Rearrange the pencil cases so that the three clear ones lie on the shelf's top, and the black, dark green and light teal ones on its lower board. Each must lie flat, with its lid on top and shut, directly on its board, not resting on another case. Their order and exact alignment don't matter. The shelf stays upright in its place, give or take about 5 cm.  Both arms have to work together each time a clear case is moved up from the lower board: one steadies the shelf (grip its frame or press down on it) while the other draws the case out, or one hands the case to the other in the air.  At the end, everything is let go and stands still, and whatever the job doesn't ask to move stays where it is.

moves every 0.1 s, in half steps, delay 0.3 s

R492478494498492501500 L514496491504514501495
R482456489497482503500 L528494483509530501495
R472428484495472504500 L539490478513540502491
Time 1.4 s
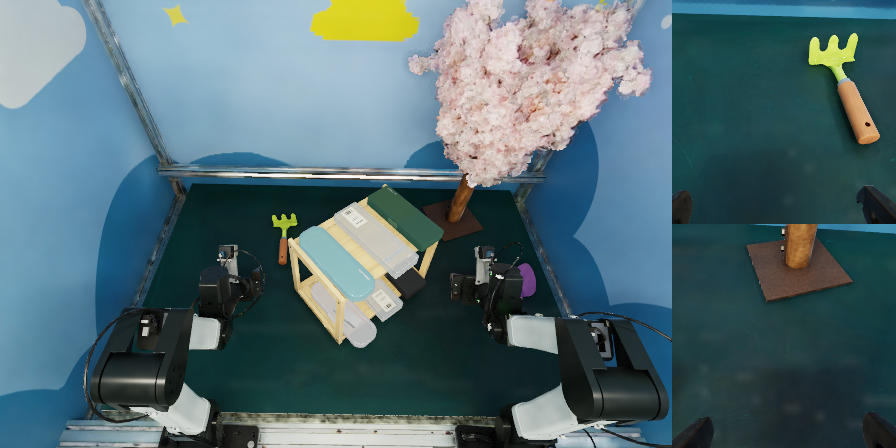C550 R594707378502555584600496500091 L442705380504544589600494498091

R464408486495466504500 L544478478520544502494
R469422487494468502500 L540468488521540502500
R464434478488466502500 L542466487523540501494
R463444469484464501500 L541466485525540501494
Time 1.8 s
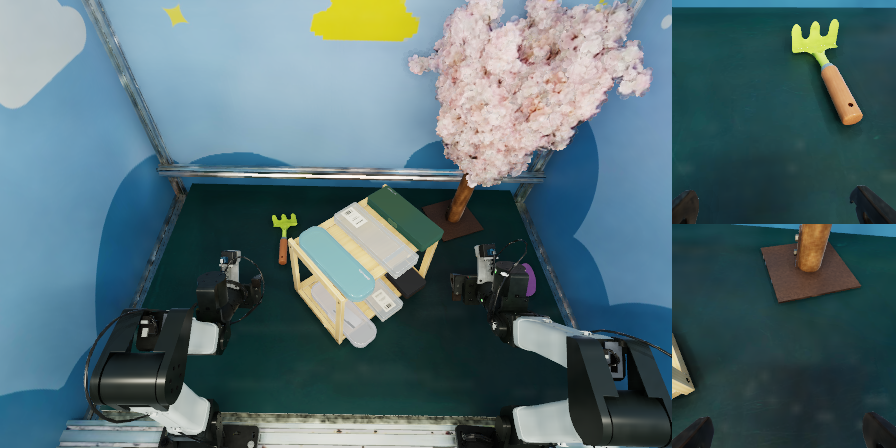C550 R591700376496555583600497507091 L445707377514545588599494488082

R466444471486466502500 L539470484523538501500
R462430472490466501500 L539472484521538500494
R459428469490464501500 L540474481521540500494
R459428469492466500500 L540478479519538500500
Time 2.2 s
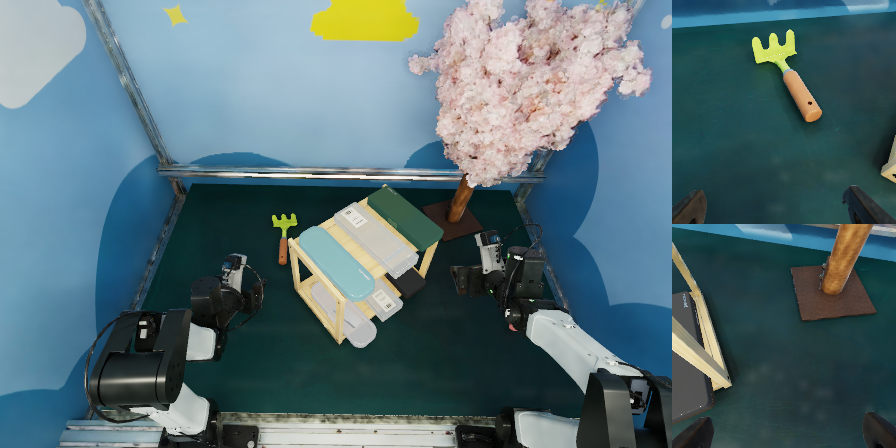C550 R587688375483557580598498522091 L450705374530538587595494470075

R455422470494464502500 L540482475518538499494
R451424469494464502500 L540480475518540497494
R451424471494464500500 L539480476517538495500
R448426472494466500500 L539478476517538495495
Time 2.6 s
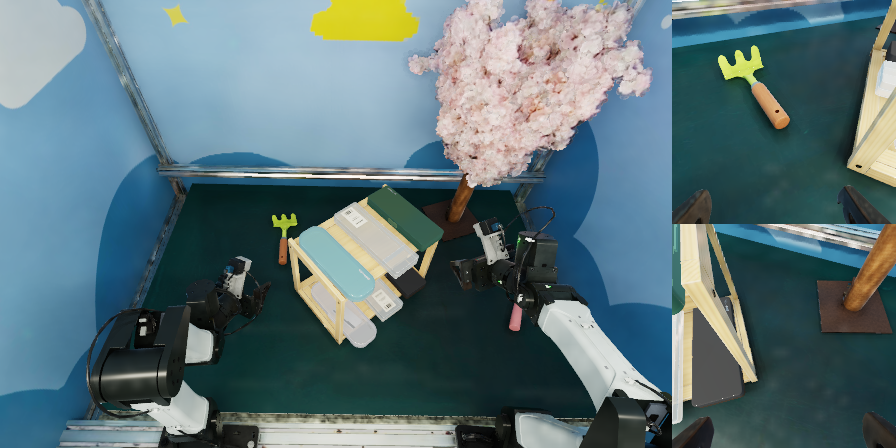C550 R582677372472560575593499536091 L455703372544532584589496455069

R444436475494468500500 L536478474517536495495
R445452477492472500500 L532480475515532495500
R454464481492476500500 L527482479513528496500
R468478483492482502500 L520486483511520496500
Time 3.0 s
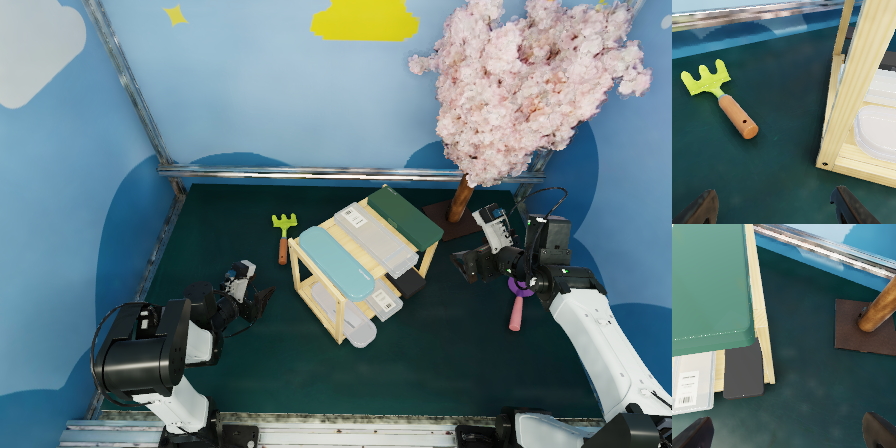C550 R577664370462560571588498548091 L460701369558526577580496441062

R471478486494484502500 L518488484510520497494
R471478488496486501500 L516488485510518497494
R469474493499486502500 L516488485509518495500
R471472494501488502500 L515488487510518497500
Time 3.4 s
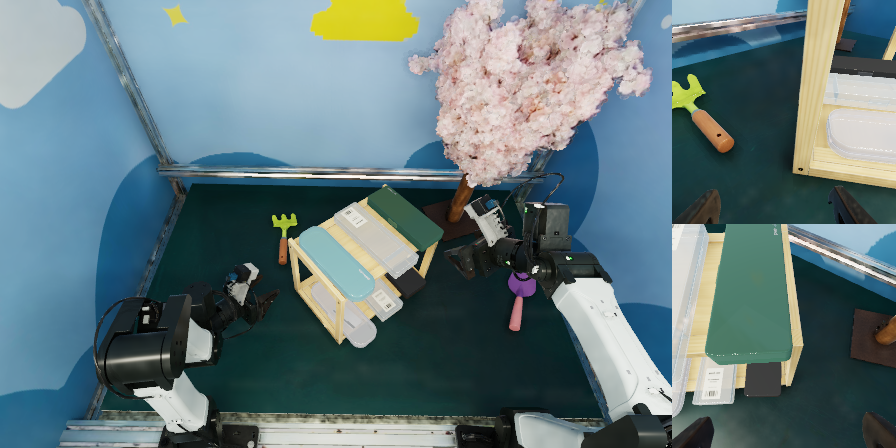C550 R572659368457562565583500556091 L464700367567522571573496432059

R474474496501488502500 L513490488508516498500
R475474495501488502500 L512488490508516498500
R475474495501488502500 L512488490508514498500
R477476494501490502500 L508488493508512498500
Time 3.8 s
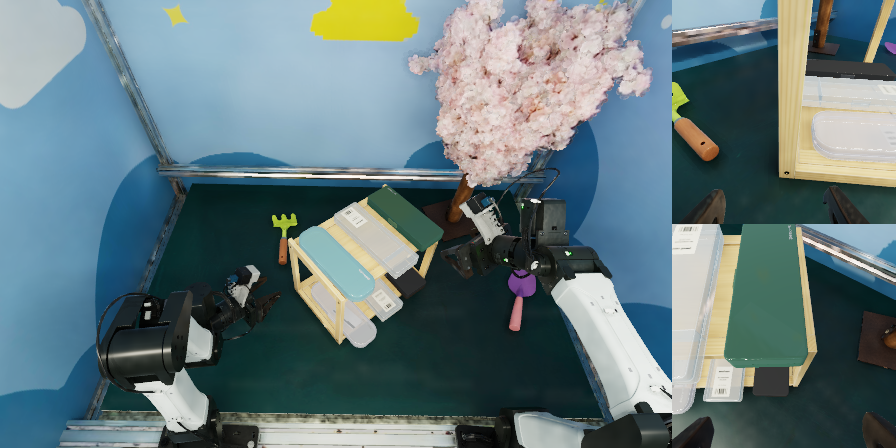C550 R569658368454563562581500559091 L466699365573519566568496427055

R482480495501492502500 L505490496508510498500
R486484496501492502500 L504490499508508500500
R488486495501494502500 L501492502506506500500
R489486497501494502500 L501490502506504500500
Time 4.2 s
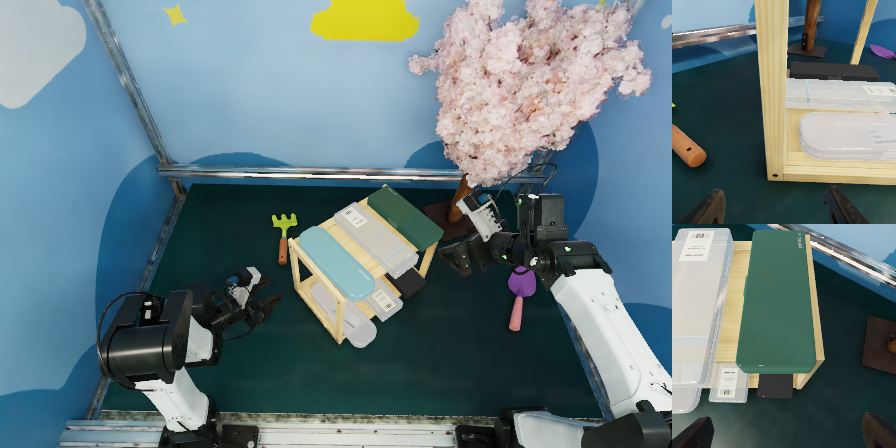C550 R567656367453563561579500561091 L467699363576518562564495423055

R489486497501494502500 L499490504506504500500
R489486499502494501500 L499490504506502500500
R493494498 L499494504
R495498497
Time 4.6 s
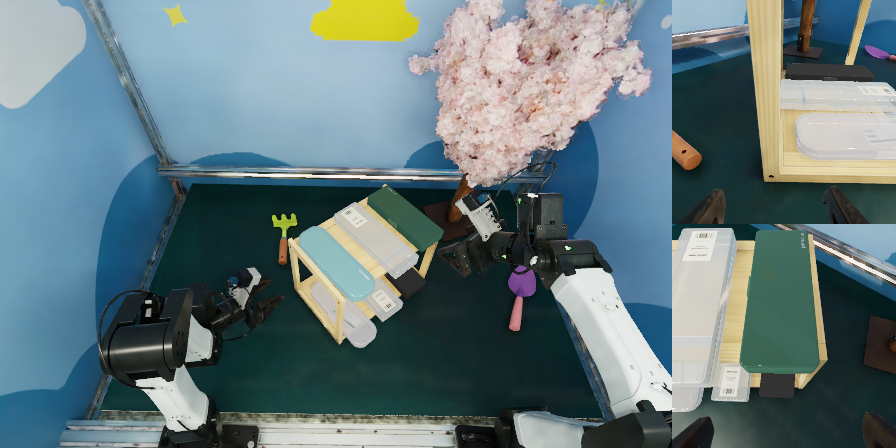C550 R567655367452564560579501561091 L468699363577517561562495422055

hold
hold
hold
hold
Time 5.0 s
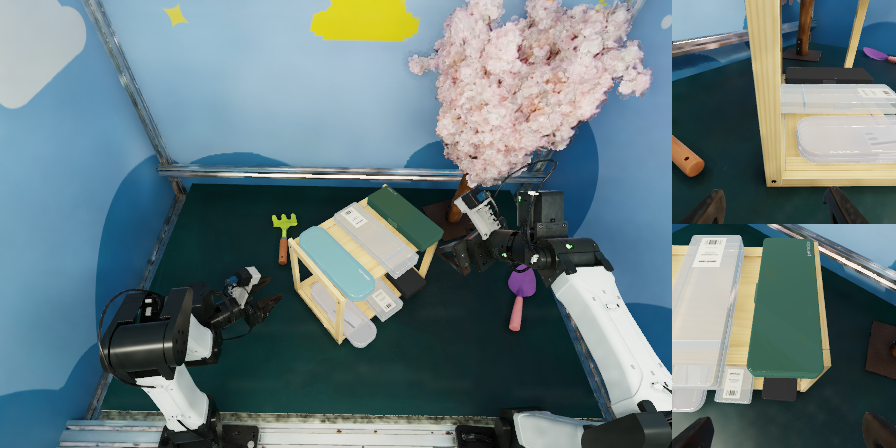C550 R565654367451563560577501563091 L468698363578515561562497421055

R492506521 L508494525
R484512543500504500500 L516490552
R473518556 L530488562498496501500
R471518561502510501500 L540498557494494500500
R473516556506512500500 L549508537487492498500
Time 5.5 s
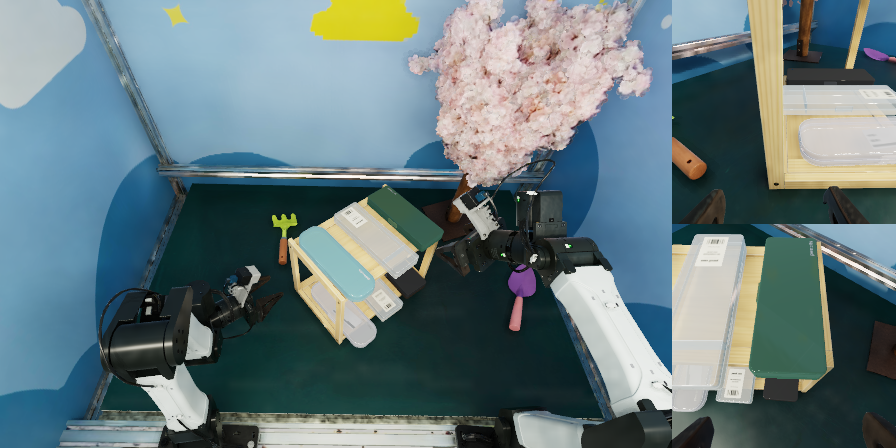C550 R564655368450564559577501564091 L468697365578514561561499421055

R480510552508514500500 L544514528487492498500
R489510545508514500500 L538514522487490498500
R499510536506514500500 L524514518489490497500
R501514529504512501500 L510510514491490497500
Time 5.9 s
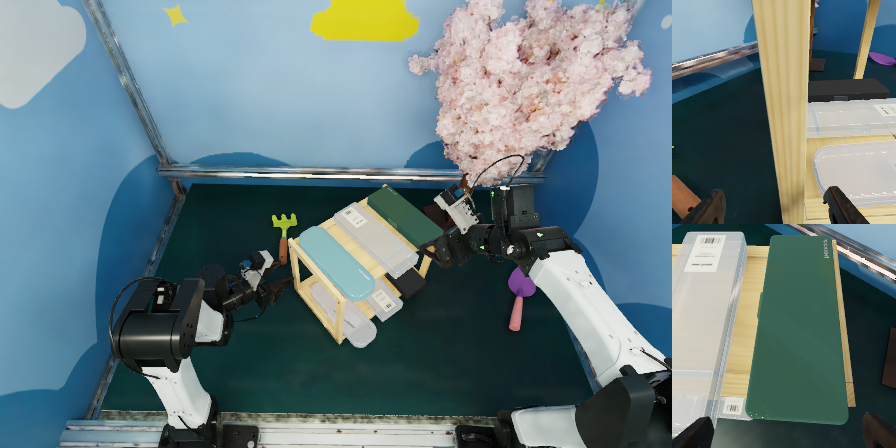C550 R558659374449565557576503565091 L475694373579513560560503420055

R499520523502510499500 L501508510491492497500
R498526520500508500500 L498504507493494498500
R499532517499508498500 L499500504495496497500
R501534516499510498500 L501502504495496497500
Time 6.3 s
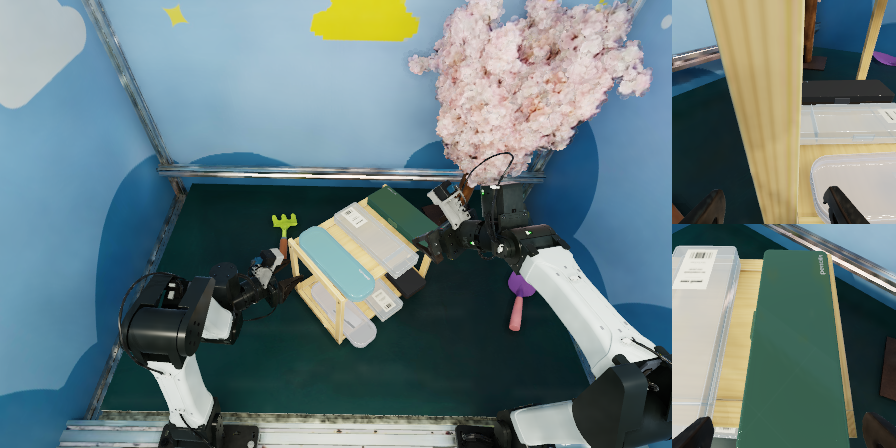C550 R555659378450563560577501564091 L479696375578515561561500421055

R501532516499510498500 L501502504495496497500
R501530516500508500500
R504524513500508500500
R505520511500508500500
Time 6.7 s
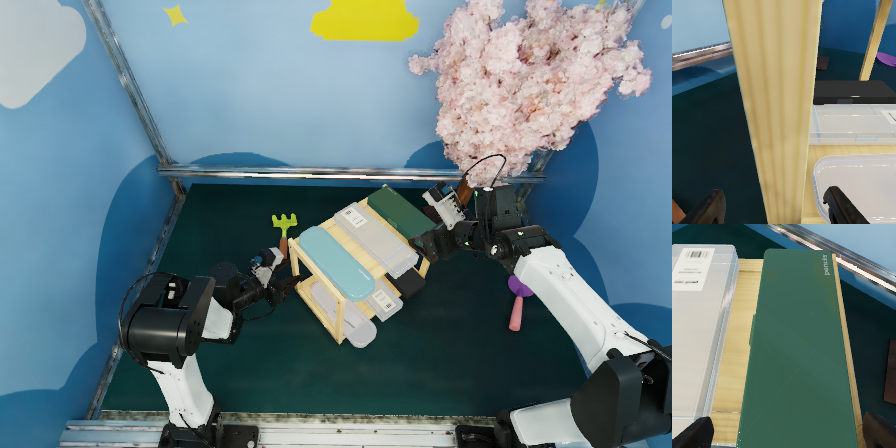C550 R553662379450563560577501564091 L479696375577515562562500422055

R507516508499508498500
R507516508498508499500
R509518508498508499500
R509518508498508499500
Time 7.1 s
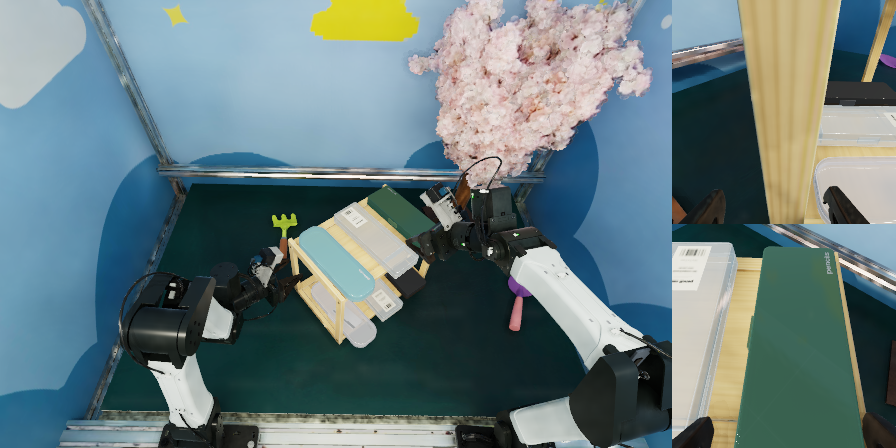C550 R553663380450562560577501564091 L479696376577516562563498423055

R508516506498508499500
R506512505
R502508501
hold
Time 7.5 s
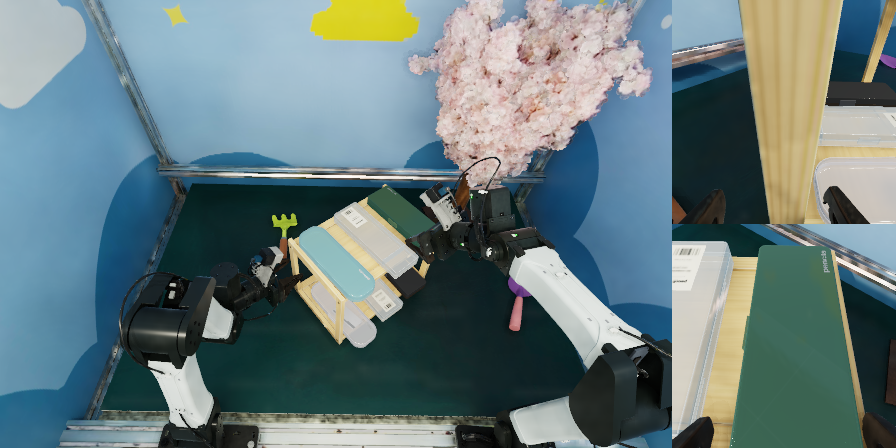C550 R553664381451562561578501562091 L479696376576516563564498423055

hold
hold
hold
R501502498500498500491 L505502494500500500489
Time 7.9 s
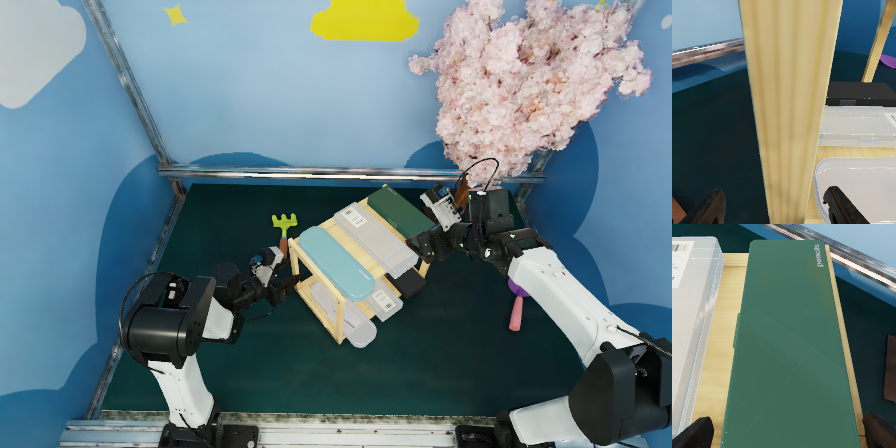C550 R554665381453563562579500561091 L479696376576516563564498423055

R501502498500498500491 L508500491500500500489
R501502498500498500471 L506500492500500500460
R501502496498498501475 L500500494500500500460
R501502496498498501487 L496500495500498500473
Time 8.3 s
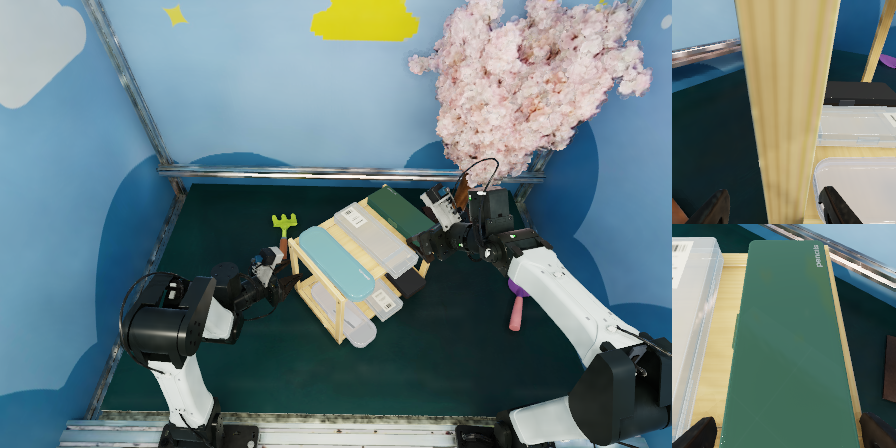C550 R554665381453563562580500561085 L480696376577516562563498423047

R501502496498498501487 L496500495500498500482
R501502496498498501487 L496500495500498500482
R499502496 L496500495500498500482
R498492494 L496500495
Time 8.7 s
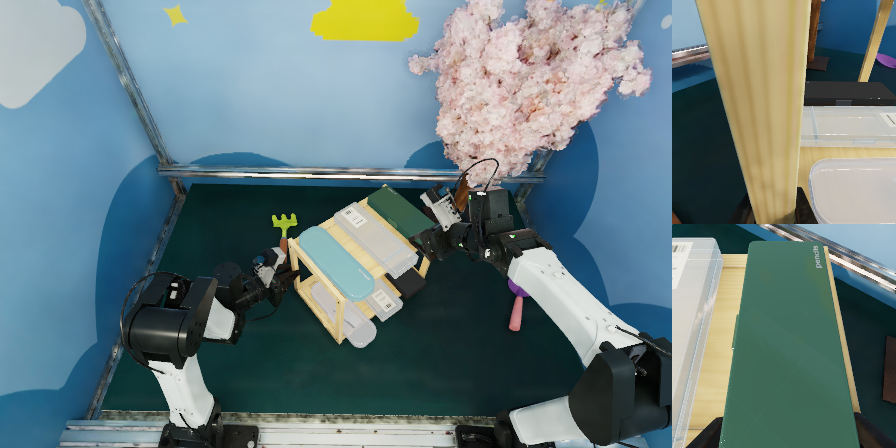C550 R554665382453562562580500561072 L480696375577516562562498422018

R496484495 L496500495
R500472494 L498500494
R501464491 L499500496
R504460493
R505458496
R506456498
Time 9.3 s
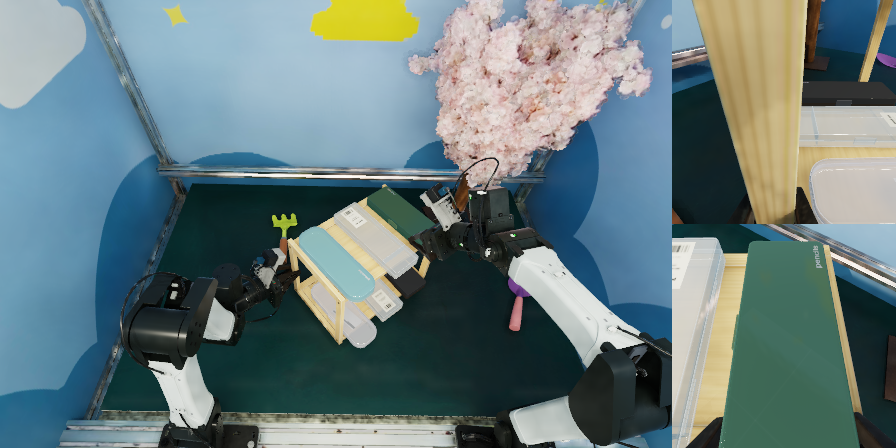C550 R553665381452563561579501561072 L480696375577515562563499422018

R506452500506500500490
R505448503509502501490
R506446505511502501490
R504450507513502500490
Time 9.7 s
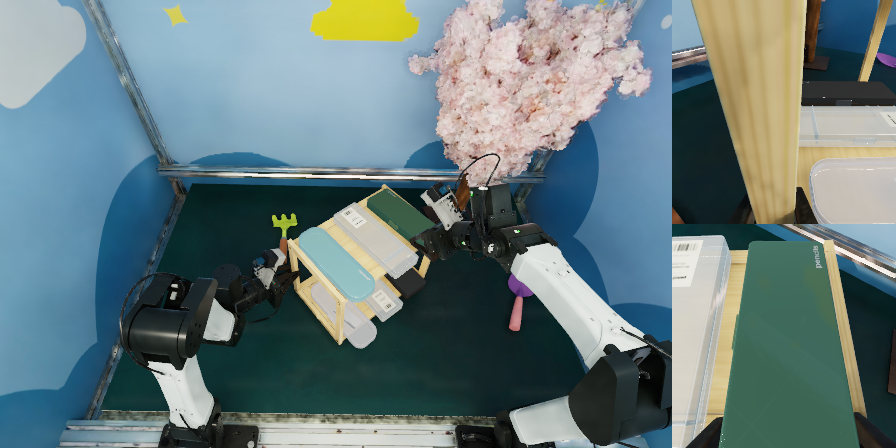C550 R554663379452566558579503562072 L480696375577515562563499422018

R505452509513502502490
R504452511515502502490
R504452511515502502490
R504452511515502502490
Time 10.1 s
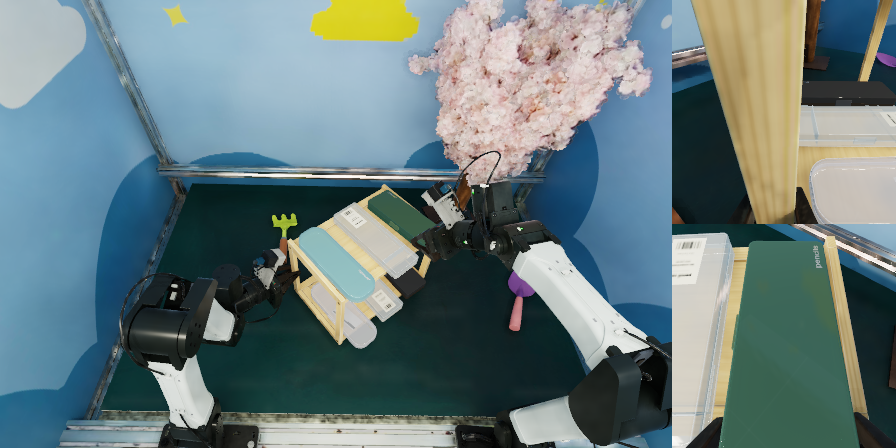C550 R554662378452567556579504561072 L480696375577516562563499422018

R504452511515502502490
R504456511515502502490
R505464511513502502490
R504476507509500501490
R502488508506500500490
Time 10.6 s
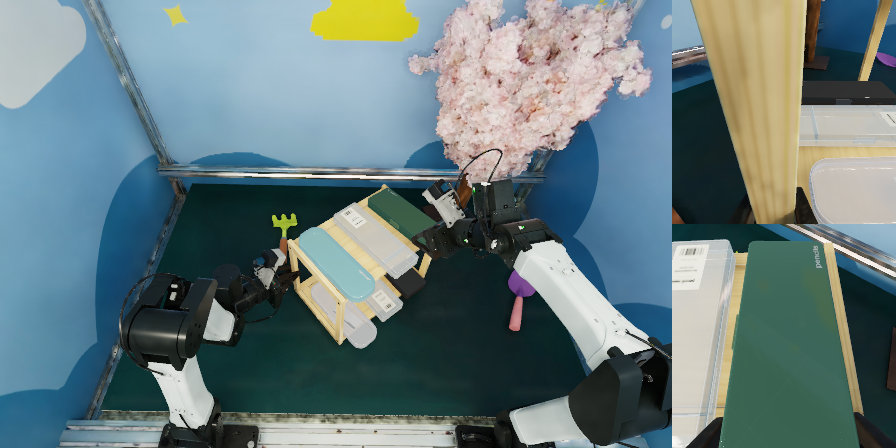C550 R554660378452566558579504562072 L480696375577516562563499422018

R498494507
R497498505
R499500502
hold
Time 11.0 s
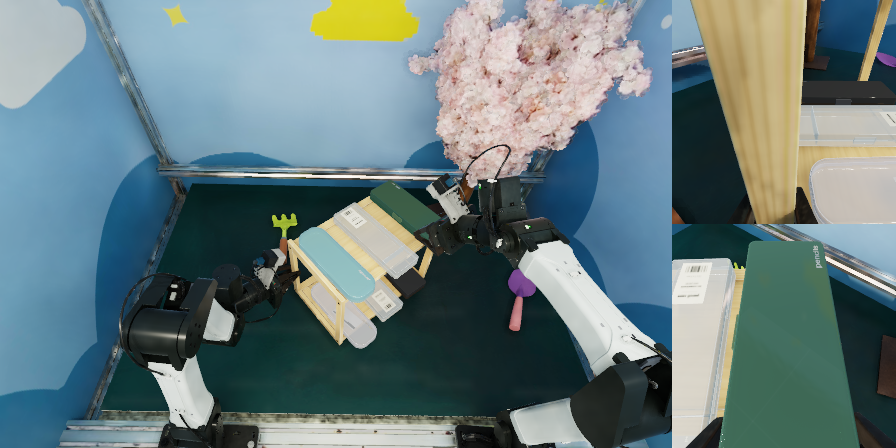C550 R555657379452564560579502561072 L480696375577516562563499422018

hold
hold
hold
hold
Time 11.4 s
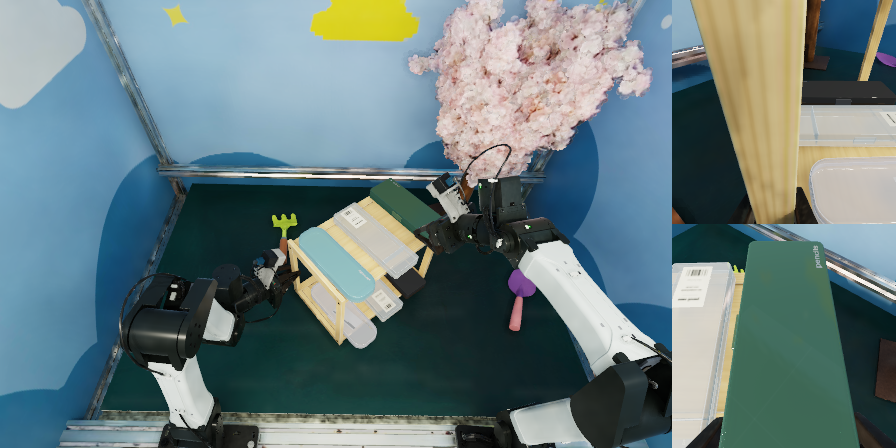C550 R555656379452563561579501561072 L480696375577516562563499422018

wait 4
R508506485498500499490
R516508472495498497490
R532508448495498497490
R547512427493496498490
R538516432491496499490
R537516430492498500490
R538518428492500502490
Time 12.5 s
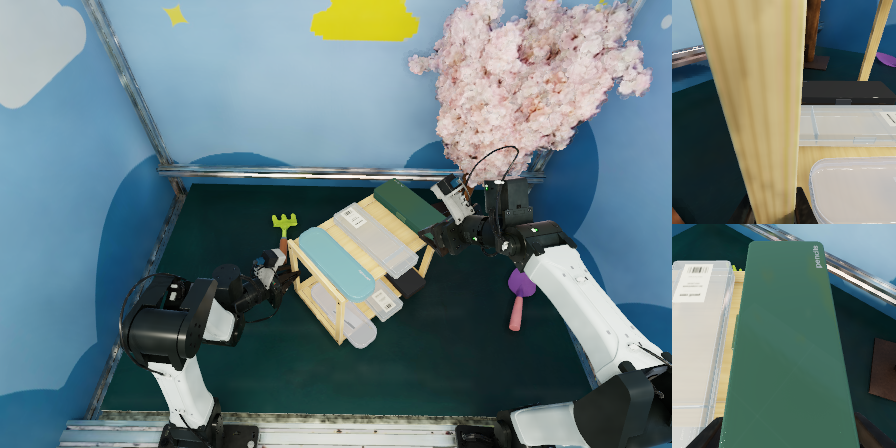C550 R558655376453562562579499561072 L480696375577516562563499422018

R549520420493504504490
R554516417495506504490
R553516419495508506490
R553524419491510505490
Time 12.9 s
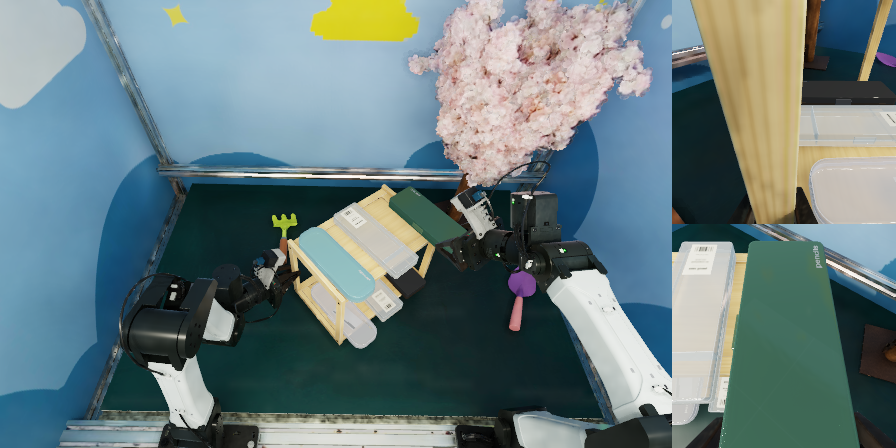C550 R566654367454561564580498559072 L480696375577516562563499422018

R530528441489504505490
R530536443489506505490
R536542441490510507490
R552548432490516507490
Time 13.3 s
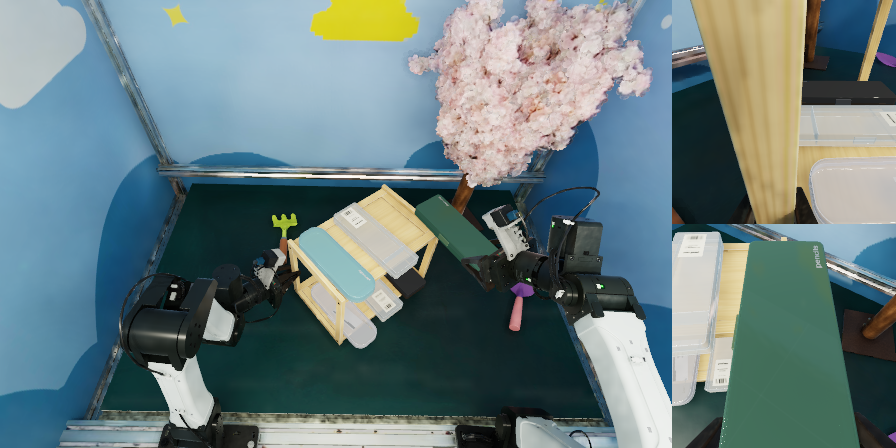C550 R576652356459558571585496552072 L480696375577516562563499422018

R550556439489520505490
R545570450487520506490
R525568467485512507490
R520576490483512507490
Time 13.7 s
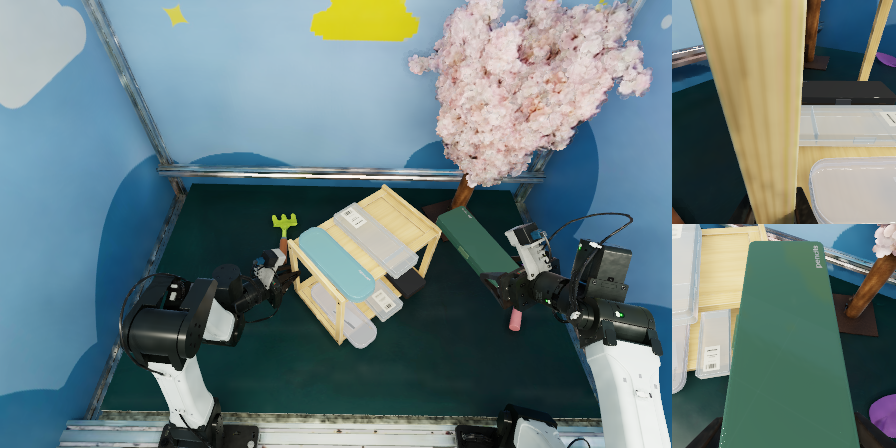C550 R586655349467557575590496543072 L480696375577516562563499422018

R514580510485510507490
R517586520487514504490
R517586535490514503490
R512578546494514500490
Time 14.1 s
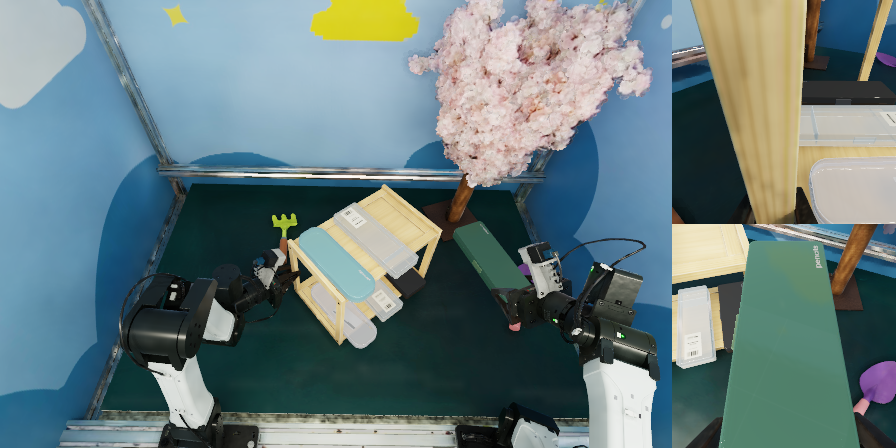C550 R592663345474560576594498534072 L480696375577516562563499422018

R509582556496512501490
R509556543498512501490
R508554546500512500490
R506550553502512499490
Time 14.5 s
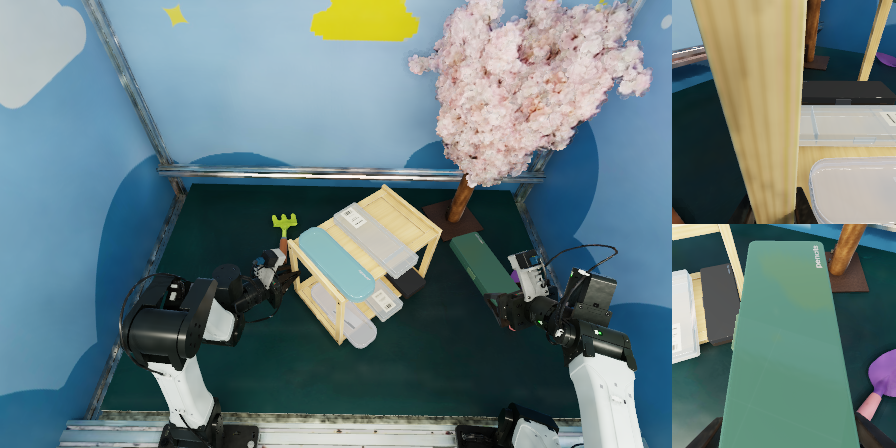C550 R593676349476563574595500531072 L480696375577516562563499422018

R502568560501512502490
R503558543499512502490
R503552545502514501490
R502548554506514500490
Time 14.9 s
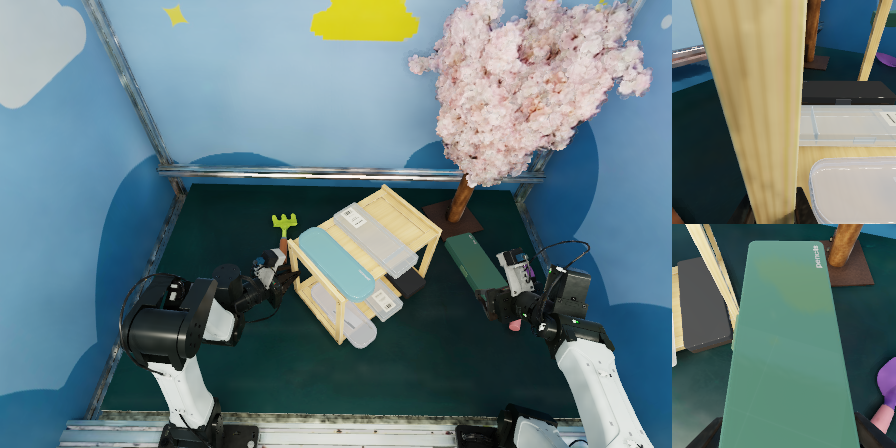C550 R593685356479565573596500528072 L480696375577516562563499422018

R499564563504514501490
R501554544502514501490
R503548545504516501490
R503546551508516500490
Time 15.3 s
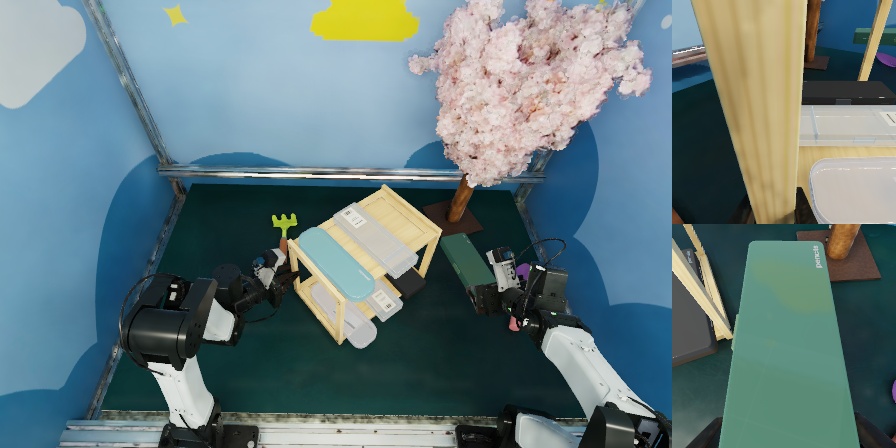C550 R592695364481565573597500525072 L480696375577516562563499422018

R499566559506516500490
R497576553502516501490
R498568549505516503490
R502552539509514501490
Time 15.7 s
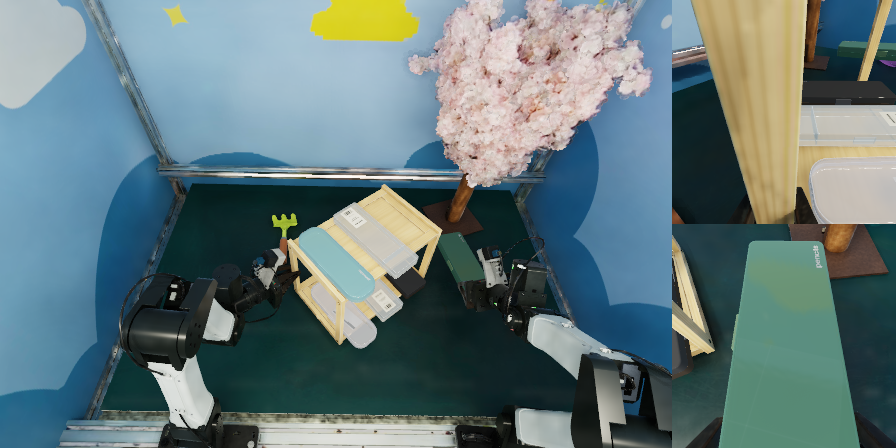C550 R592703371484565574598500520072 L480696375577516562563499422018

R502540529509512501490
R503530518508508500490
R502530508504506501490
R499524498502506501514
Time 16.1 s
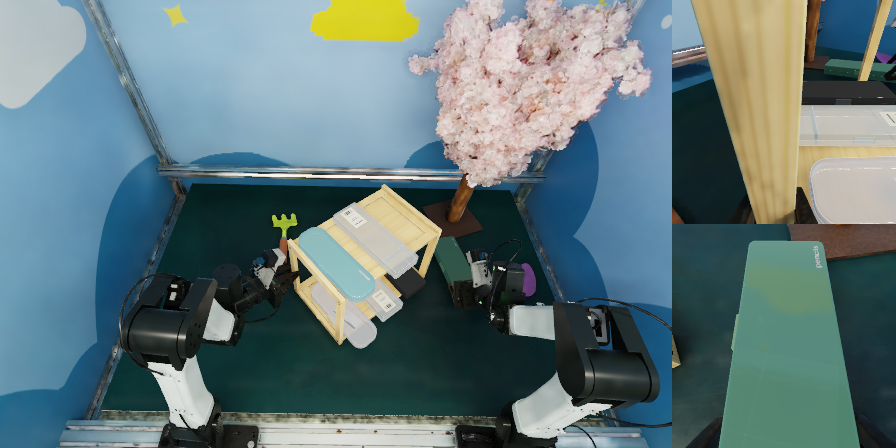C550 R591715378487566574599501516072 L480696375577516562563499422018

R500520494498504501511
R499516490498504501508
R498522486494504502500
R499526484492504500500
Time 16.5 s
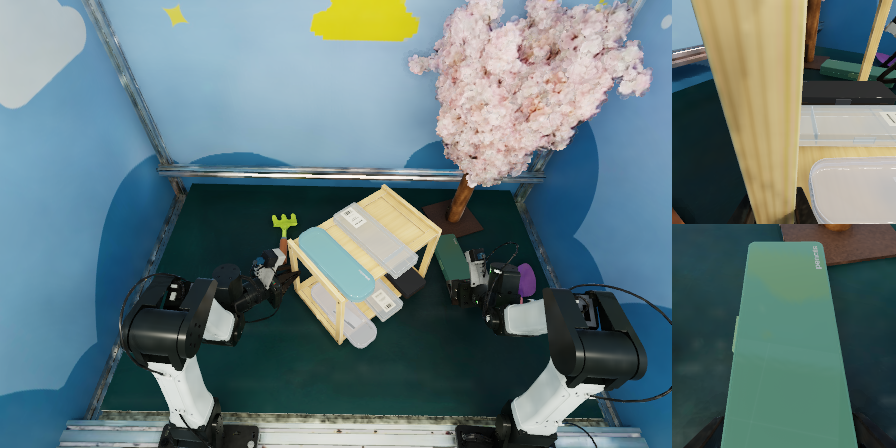C550 R592717381489562578599500515078 L480696375577516562563499422018

R499530482490504501500
R500508466488504502500
R504482457490504501500
R502456451494502502500
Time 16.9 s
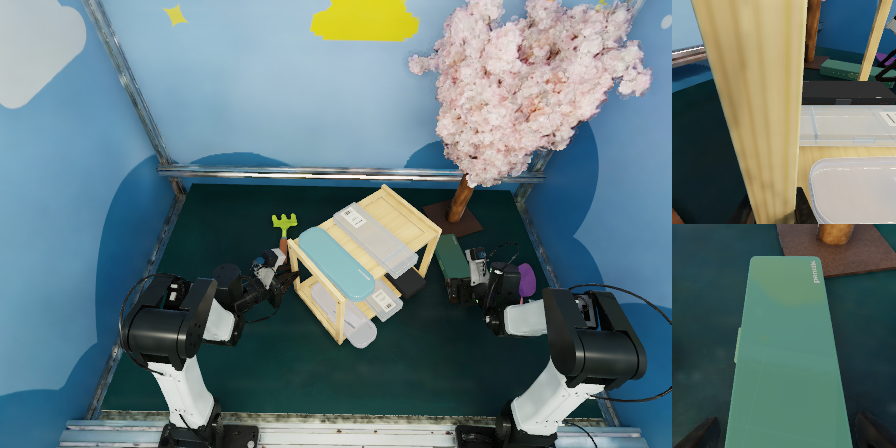C550 R591716381489560579599499515082 L480696375577516562563498422018

R500442454
R477462446496492501500
R452488437490486501500
R444504442487484500500
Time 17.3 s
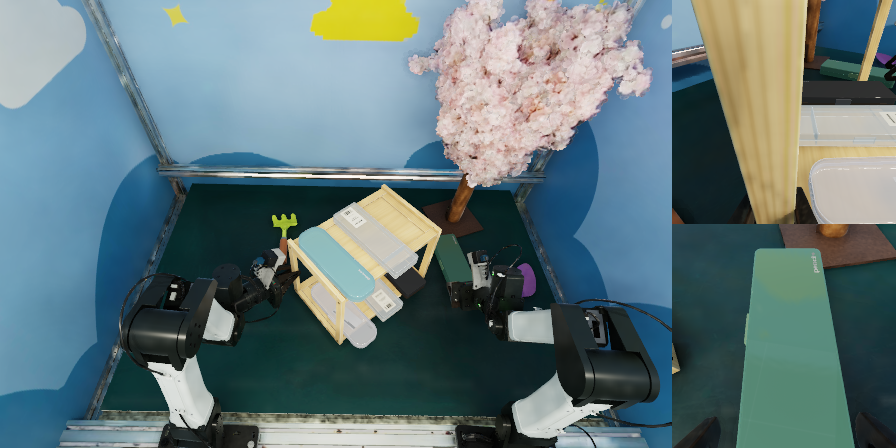C550 R591712377489561579599500514082 L480696375577516562563498422018

R434508447487480500500
R433506454492482500500
R425506452494480500500
R449506463494486500500
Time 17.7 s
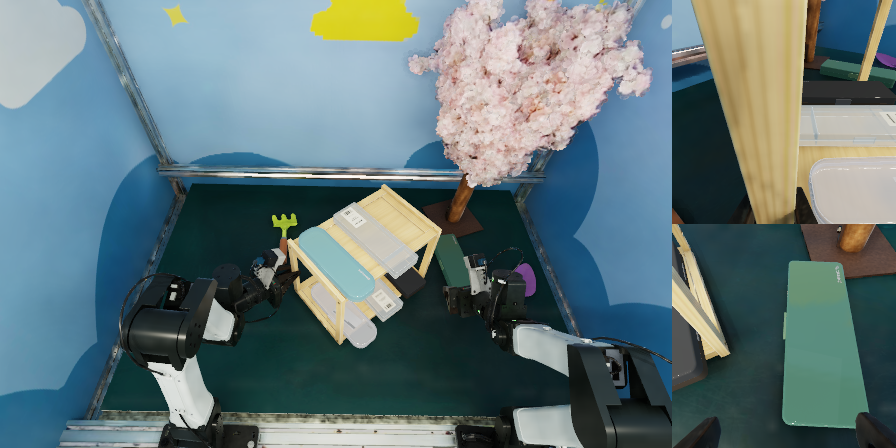C550 R584707370484560578598499521082 L480696375577516562563498422018

R452504467496486499504
R448504466496484499500
R428506457496478499500
R450504467496486499500
